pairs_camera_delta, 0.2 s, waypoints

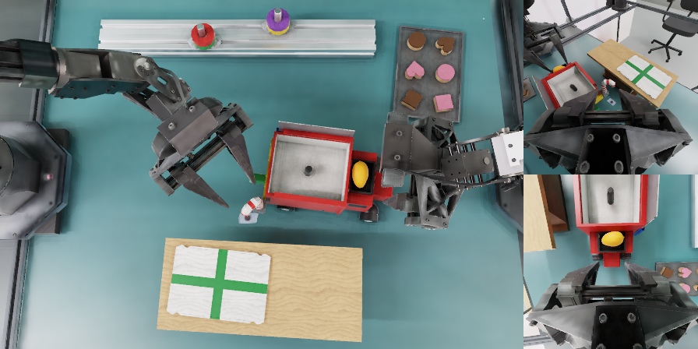R 199 12 724, -38 15 91, 14 -97 22, 56. L -36 22 671, 59 74 32, -75 65 -12, 45. Camera 796, -4 -23 -97

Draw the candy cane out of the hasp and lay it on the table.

R: position x=+5 y=+1 z=+7 rotation rx=+0.3 ry=+1.6 rz=+0.0 grip=+1 | L: position x=-1 y=+0 z=-1 rotation rx=+0.0 ry=+0.2 rz=+0.0 grip=+1
